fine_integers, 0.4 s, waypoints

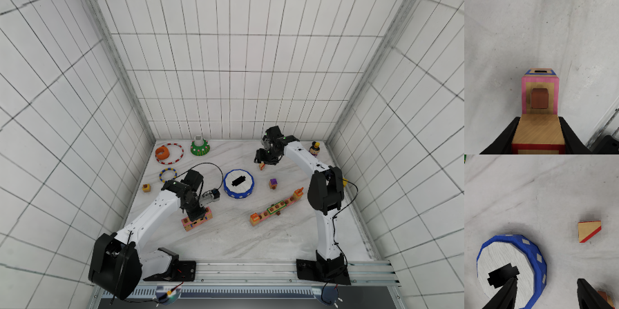R 479 -89 123, 29 35 -89, 12 -94 -33, 56. L 200 193 121, 10 -21 -97, -87 -49 2, 31. Camera -129 61 893, 65 0 -76, 0 -100 0
47916,-8873,12344,-27493,-980,-4442,5630,19981,19334,12127,25852,-15024,2929,3111

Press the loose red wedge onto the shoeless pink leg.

50612,-11434,9173,-30144,-2917,-4070,5548,20168,19474,13466,25966,-15091,3161,0
